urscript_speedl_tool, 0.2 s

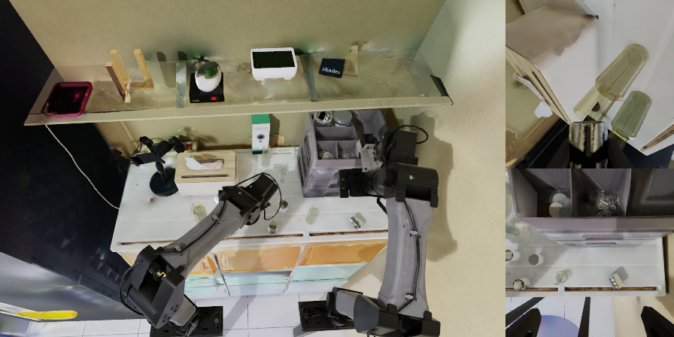R 275 639 374, -3 87 50, 100 1 4, 92. L -92 775 395, -45 69 57, -6 61 -79, 31. Camera 903, 0 84 55, 100 0 0

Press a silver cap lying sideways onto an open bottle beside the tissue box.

speedl(in_tool([0.000, 0.000, 0.000, 0.00, 0.00, 0.00]), a=5) # right
rq_move(0) # right
speedl(in_tool([0.012, -0.010, 0.008, 0.02, 0.03, 0.38]), a=5) # left
rq_move(255) # left
